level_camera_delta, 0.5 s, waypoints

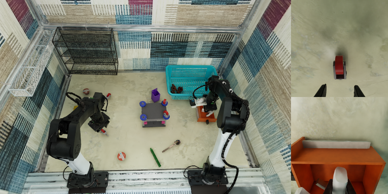R 388 929 556, 1 100 -3, 3 3 100, 17. L -231 921 420, 6 100 -6, 65 1 76, 36. Camera 982, 1 82 57, 100 -1 0

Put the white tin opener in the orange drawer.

R497526505503500501483 L500500500500500500499
